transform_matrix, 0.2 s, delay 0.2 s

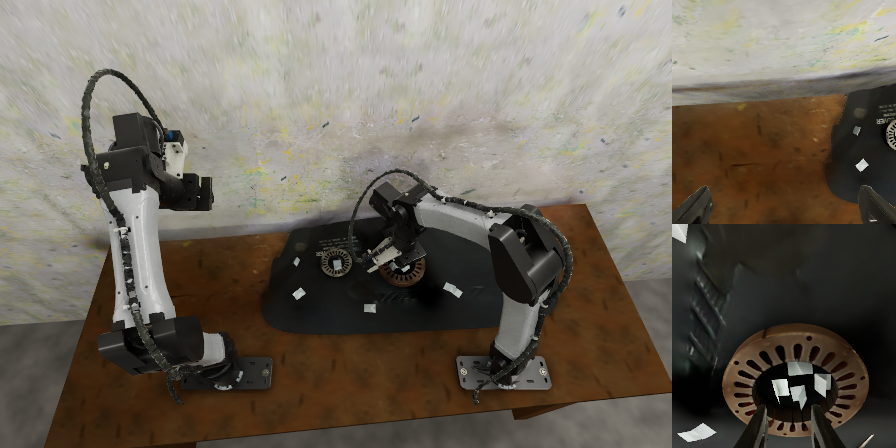R 263 -97 56, 0 0 -100, 90 43 0, 31. L 270 358 310, 47 2 -88, 1 -100 -1, 93. Camera -200 49 929, 55 1 -84, 0 -100 -2
right matrix: -0.430 0.903 0.004 0.263 0.903 0.430 0.000 -0.097 -0.001 0.004 -1.000 0.056; gripper: 0.031
left matrix: 0.884 0.010 0.468 0.270 0.003 -1.000 0.016 0.358 0.468 -0.013 -0.883 0.310; gripper: 0.093

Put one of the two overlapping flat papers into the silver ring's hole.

right matrix: 0.339 0.941 -0.006 0.219 0.941 -0.339 -0.002 -0.205 -0.004 -0.004 -1.000 0.061; gripper: 0.038
